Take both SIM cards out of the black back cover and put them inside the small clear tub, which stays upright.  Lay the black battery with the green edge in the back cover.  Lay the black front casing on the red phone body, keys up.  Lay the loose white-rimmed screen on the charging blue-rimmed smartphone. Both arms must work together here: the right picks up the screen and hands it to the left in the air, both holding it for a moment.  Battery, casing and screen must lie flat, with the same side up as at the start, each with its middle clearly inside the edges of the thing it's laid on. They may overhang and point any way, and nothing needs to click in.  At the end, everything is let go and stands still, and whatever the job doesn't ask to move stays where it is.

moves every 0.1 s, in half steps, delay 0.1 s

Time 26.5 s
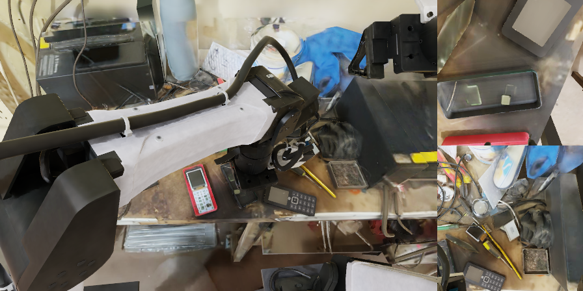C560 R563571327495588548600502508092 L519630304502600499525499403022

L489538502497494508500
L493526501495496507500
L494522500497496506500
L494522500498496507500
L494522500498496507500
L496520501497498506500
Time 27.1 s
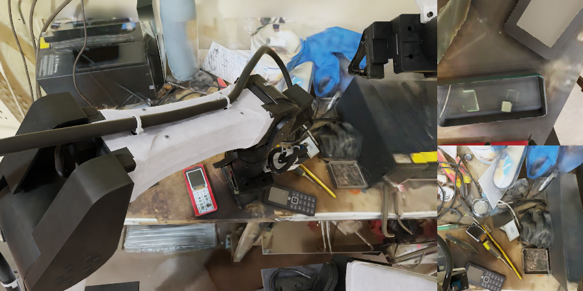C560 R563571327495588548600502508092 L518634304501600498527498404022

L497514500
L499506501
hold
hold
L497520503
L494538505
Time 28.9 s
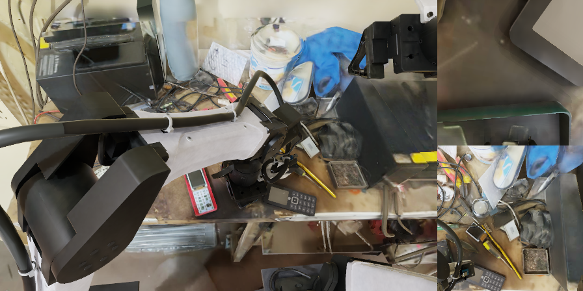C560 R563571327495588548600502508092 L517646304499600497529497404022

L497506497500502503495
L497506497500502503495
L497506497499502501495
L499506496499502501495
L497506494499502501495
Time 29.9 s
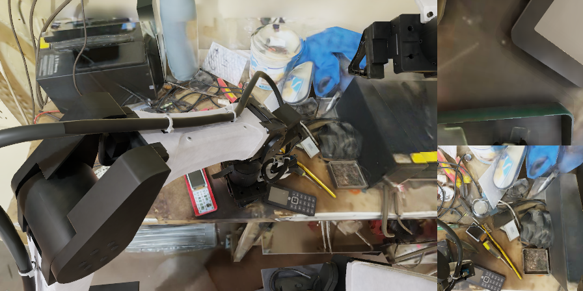C560 R563571327495588548600502508092 L517646304499600497528498404011

L497500497
L500496497
L501496499
L500496500
L503496500
L503496500
L503496500
L503496500
L503496500
L503496500
L504496502
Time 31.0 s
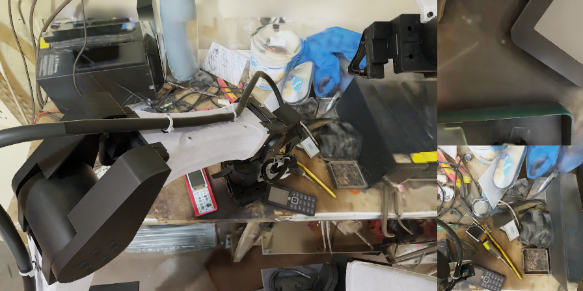C560 R563571327495588548600502508092 L517646304499600497528498404011

L504496502
L504496502
L504496502
L503496503
L514478512506500495500
L523462519510500488500
L525422518512500486500
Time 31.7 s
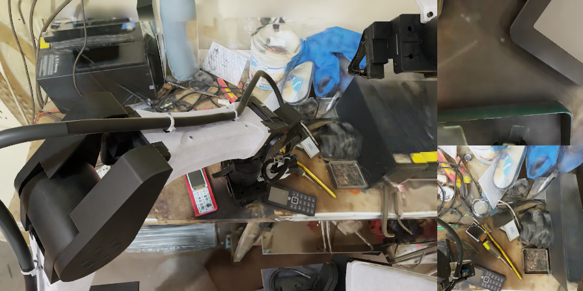C560 R563571327495588548600502508092 L517645304498600497528497404011

L518384513512500486500
L505374517512502486500
L496376522515504484500
L439422531512510486500
L384466542507516493500
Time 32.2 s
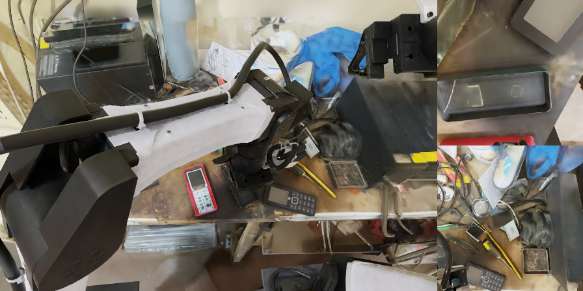C560 R563571327495588548600502508092 L516631305500600498527498404011

L341486548506524497500
L338488551507532499500
L342480553509538498500
L345474553509540498500
L362498545504540499500
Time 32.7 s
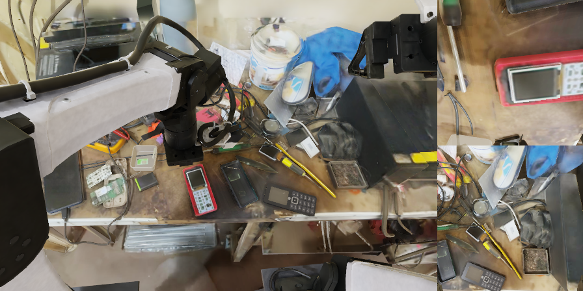C560 R563571327495588548600502508092 L484630316499600497520498402011

L381522533499538501500
L424542515499532501500
L459556505500524500500
L483562494497518500500
L491558490497510500500
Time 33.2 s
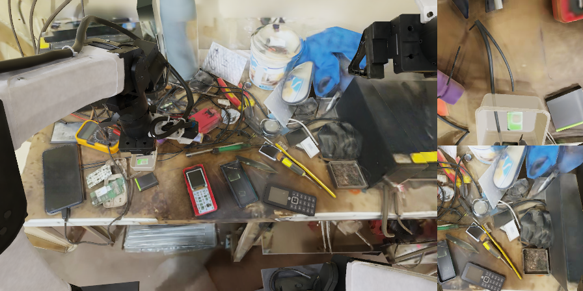C560 R563571327495588548600502508092 L466637324498600498505498400010

L492536491
L491518490
L492506494
L493504495
L493504495
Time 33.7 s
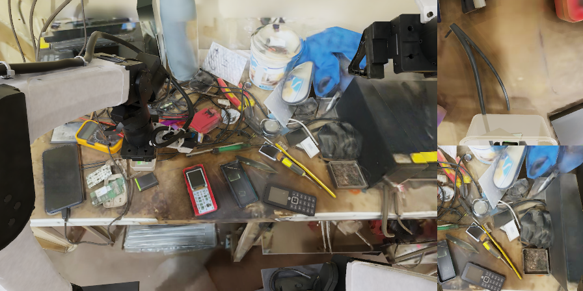C560 R563571327495588548600502508092 L465642323498600497501497400010

L493504495
L496500496
hold
L500496500
L501494501
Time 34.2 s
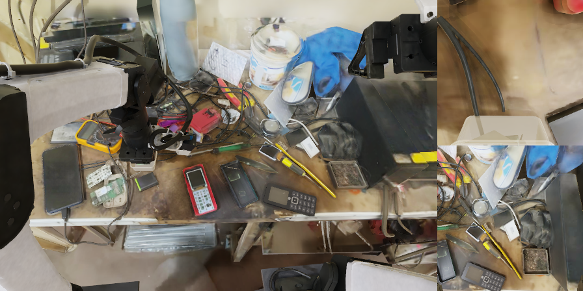C560 R563571327495588548600502508092 L464643322498600496501496400010

L501492501
L501492501
L501492501
L501494501
L501496501
hold
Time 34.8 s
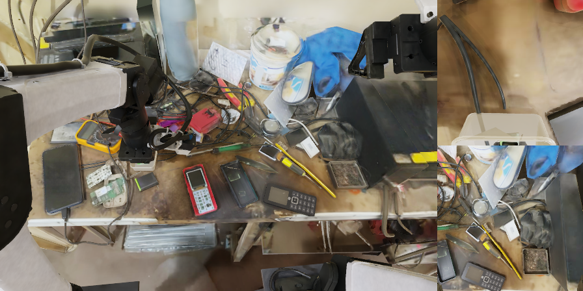C560 R563571327495588548600502508092 L464643322498600497501497400010

hold
hold
L505482514506500497514
L509466527512500495506
L509428527514500495500
L509394524514500495500
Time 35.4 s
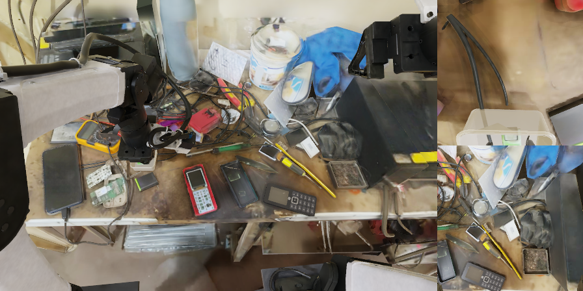C560 R563571327495588548600502508092 L464641323498600499502499400018

L509388519514490495500
L508402517512480495500
L515454484500450497536
L522496456490426498536
L523506460493400495517
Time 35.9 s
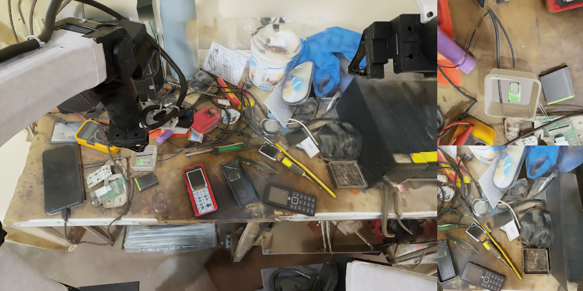C560 R563571327495588548600502508092 L464625322500600503514503401043

L524506467496384493500
L516498467496374496500
L510496458494368497500
L509498456493366498500
L512498459494366497500
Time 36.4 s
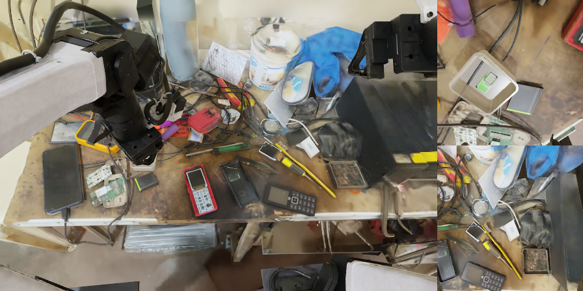C560 R563571327495588548600502508092 L467625315501600501575500433052

L513498464494366497500
L513498464494364497500
L511498465496366498500
L510498466496370498500
L512524478493394501500
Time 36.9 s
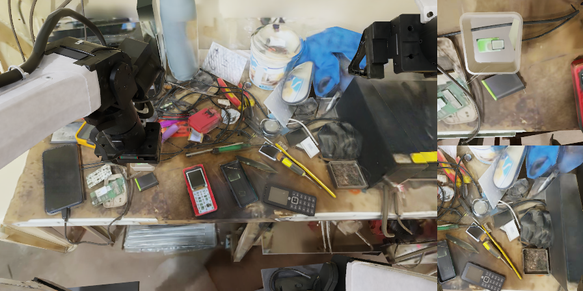C560 R563571327495588548600502508092 L469624310503600501600497508052

L512552489491418502500
L502566496491448502500
L489570500490468504500
L487552495490484507500
L490532495491490505500
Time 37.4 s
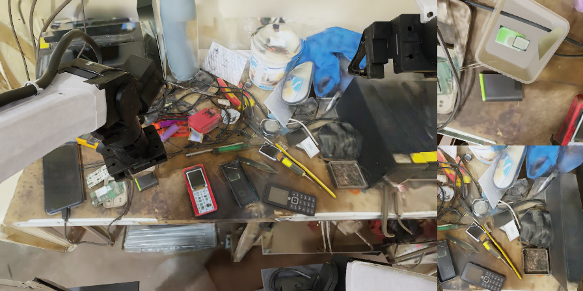C560 R563571327495588548600502508092 L469631310504600502588496546052

L494520497494494505500
L496518498494494505500
L494518497494494505500
L494518497494496505500
L496514498494496505500
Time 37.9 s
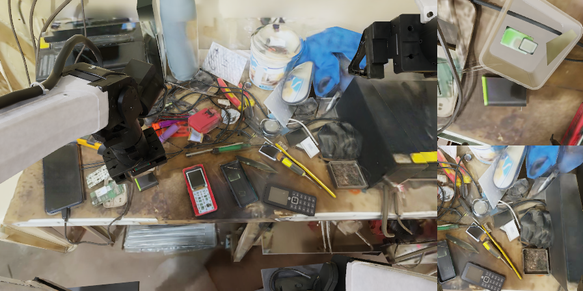C560 R563571327495588548600502508092 L469633309503600501587497549052

L497510497
L497504500
hold
hold
L497518503
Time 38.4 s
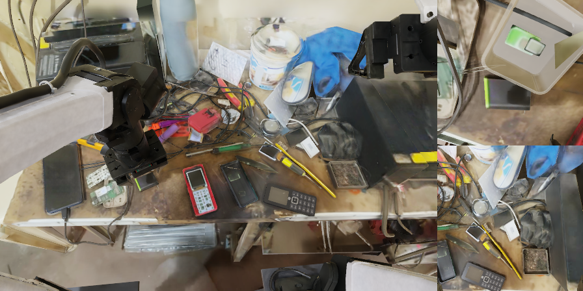C560 R563571327495588548600502508092 L469634309502600498586499550052

L496538504
L493552501
L490556495
L490544495
L493536495
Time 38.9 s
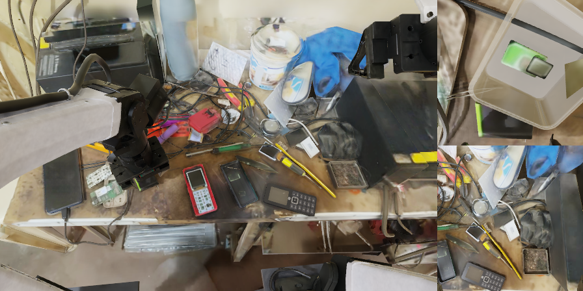C560 R563571327495588548600502508092 L468642310502600499586499551052

L494520497
L496510498
L494502500
L496502501
L496502501
L496502501
L497502500
hold
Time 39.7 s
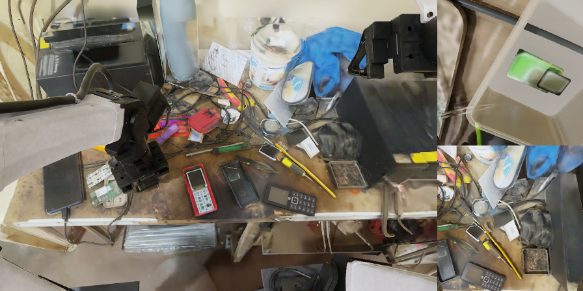C560 R563571327495588548600502508092 L468646310502600498586499551052

hold
hold
L499504499
L499506499
L499506496500498500495
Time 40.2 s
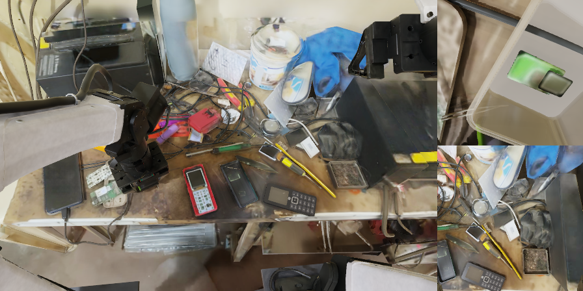C560 R563571327495588548600502508092 L468646310502600499586499550052

L500504497500498500495
L499504496499498499494
L497504494499498501494
L496504493499498501494
L496504493499498501494
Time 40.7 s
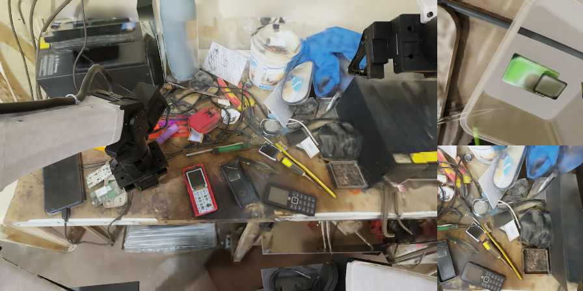C560 R563571327495588548600502508092 L468646310503600500587498550043

L496504493499498501495
L496504493497498500495
L501486507504498499507
L506468524510498496500
L518438511512500495500
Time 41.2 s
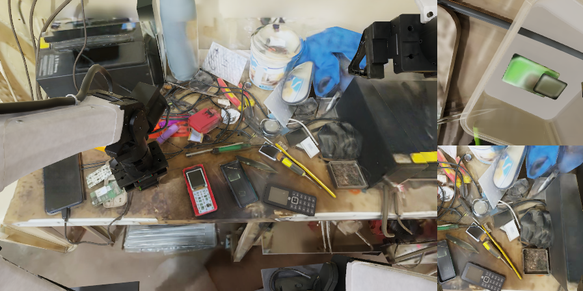C560 R563571327495588548600502508092 L468646310502600500587498550043

L530408500516500494500
L538382503520502492500
L542372510522502491500
L563408513512530495500
L583444513506558497500
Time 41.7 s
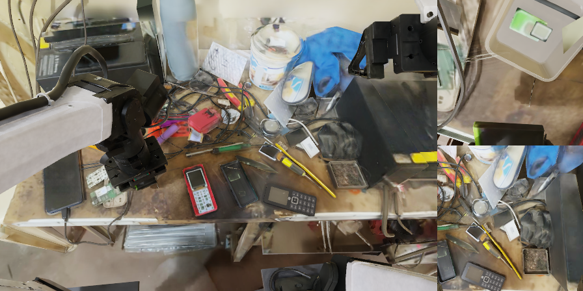C560 R563571327495588548600502508092 L470633306502600500588498548043

L610466513504588499500
L620476512504606499500
L628472513504616496500
L628468513506622495500
L630468511506624495500
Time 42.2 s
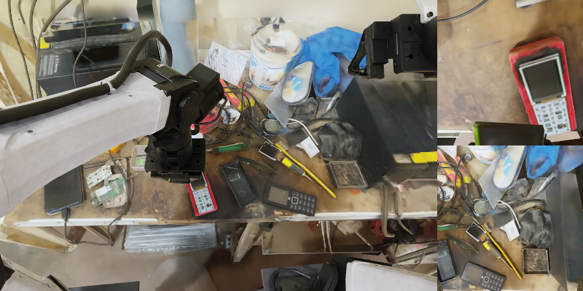C560 R563571327495588548600502508092 L490629306500600498600499493043

L630470508506626495500
L629470507506626495500
L627470505505624493500
L613480510507606490500
L603492514510588488500
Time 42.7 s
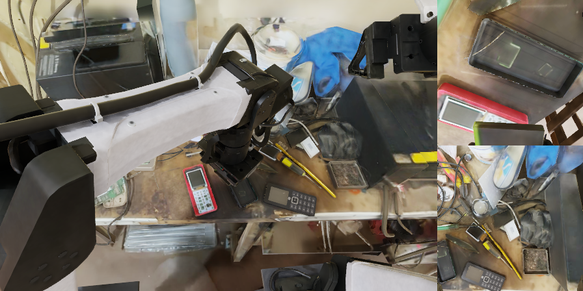C560 R563571327495588548600502508092 L512628307499600497568499426043

L545524508503552494500
L504550504497526500500
L489538497494512503500
L492522494494506503500
L506500500
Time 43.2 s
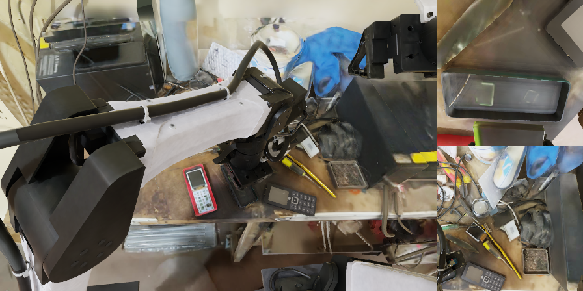C560 R563571327495588548600502508092 L516635307498600497546498411043

L508494500
L508494500
L508494500
L508494500
L507494502
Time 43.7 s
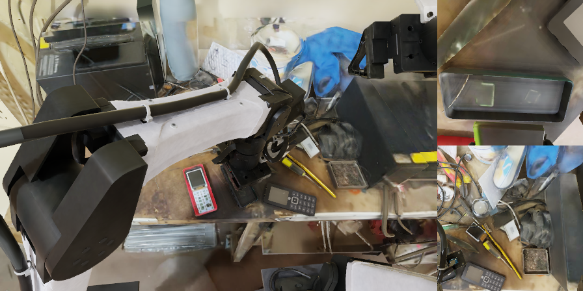C560 R563571327495588548600502508092 L515635307498600497545498411043

L507494502
L507494502
L507494502
L507494502
L507494502
L507496502
L507496502
L506496500
L504496499
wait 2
L501518501
L501540504
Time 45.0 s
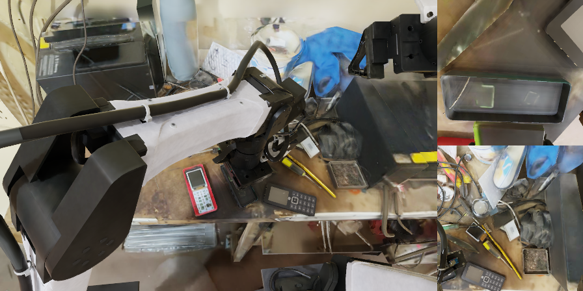C560 R563571327495588548600502508092 L516635308499600497544498410043

L493552498498502504500
L481564488493502510500
L475564482491502511500
L477556483493502510500
L477542483493500510500
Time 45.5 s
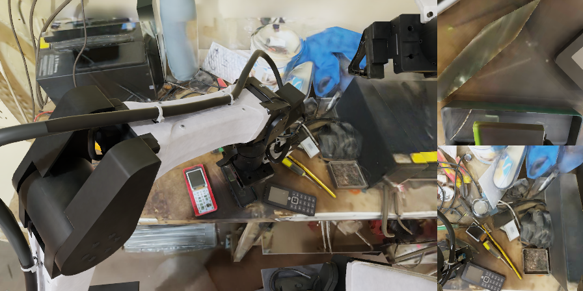C560 R563571327495588548600502508092 L519640310503600500544499410043

L477534483493500510500
L477530483493500510500
L478528485493500510500
L478528485493500510500
L478528485493500510500
L481522488494500508500
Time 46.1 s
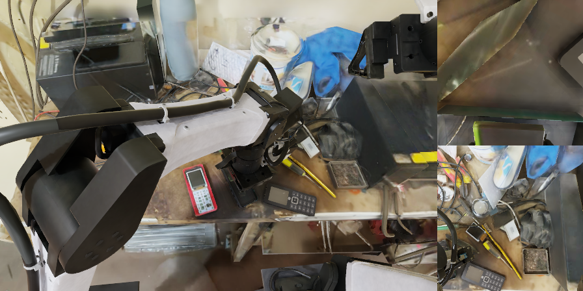C560 R563571327495588548600502508092 L518643309501600499544499410043

L488512492
L493504498
L494500500
L494500500
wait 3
L499500501500500500514
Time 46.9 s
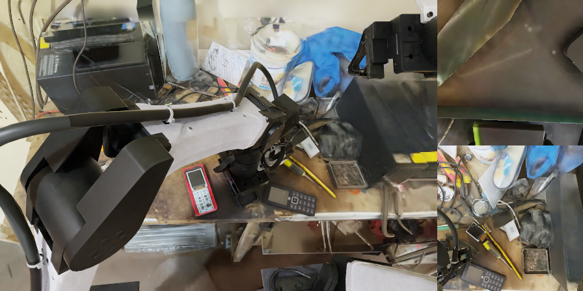C560 R563571327495588548600502508092 L517645308499600497543498410043

L499500501500500500514
L500500500501500499508
hold
hold
L503494503
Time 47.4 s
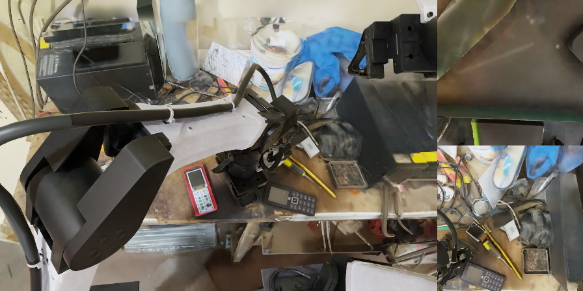C560 R563571327495588548600502508092 L516645308498600496544497410056

L514476512507500493500
L525458521512500489500
L525418521512500486500
L523378519513500485500
L513366518515494484500
L505372520515488484500
L447418510510470491500
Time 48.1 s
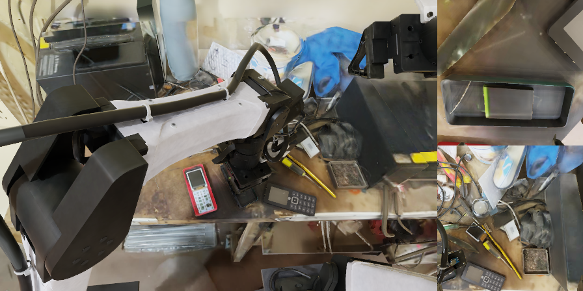C560 R563571327495588548600502508092 L516634308500600498544498410056

L401460504506456495500
L359474497503444497500
L350472499504438496500
R488510481500482494468 L347466494503436497500
R475520464502464490468 L345464488501436499500
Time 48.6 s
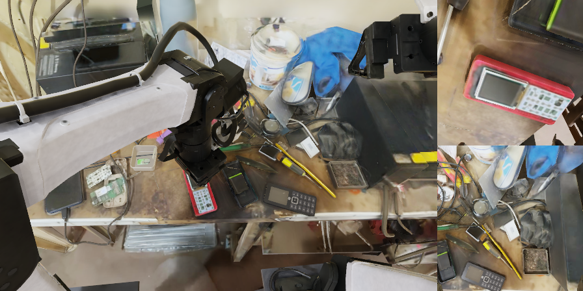C560 R563572327495588547600502508083 L491627308500600498569498428056

R467562446492438480486 L348468488501442499500
R461594443483420472500 L350470491503446500500
R459622443474408469500 L353470494504446499500
R457634444472402466500 L353470497504446499500
R460642445467400467500 L351466512506446500500
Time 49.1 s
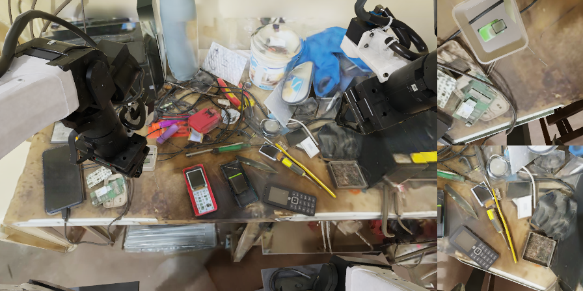C560 R556590316490594532589494546060 L458622307501600497594498465056

R463648445462400467500 L352464528507448502500
R468640445466404469500 L363462528508454500500
R473632444469408469500 L374464526510460502500
R486606456478430476500 L406474513504472502500
R494590470485450481500 L433478513504482502500
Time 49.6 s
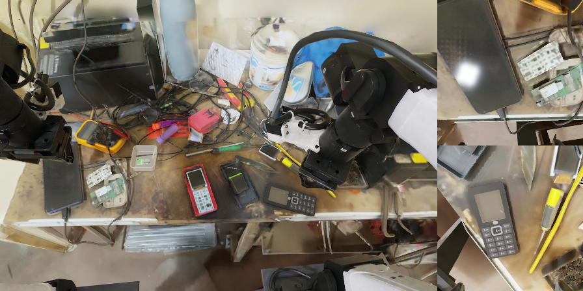C560 R546619304496600504544499590060 L428618309502600499600498503056

R504570483492476488500 L466498507501492501500
R505558487493490493500 L487514498500498500500
R506534492495498494500 L499514499
R506520492496498496500 L500512497
R505510493 L499504501
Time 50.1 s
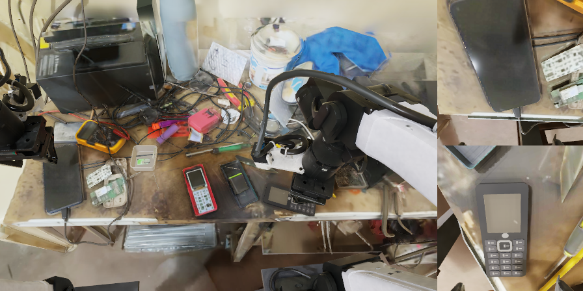C560 R546630302501600499532500595060 L422619308502600498600498509056

R503510494
R503508494
R503508494
R503506494
hold
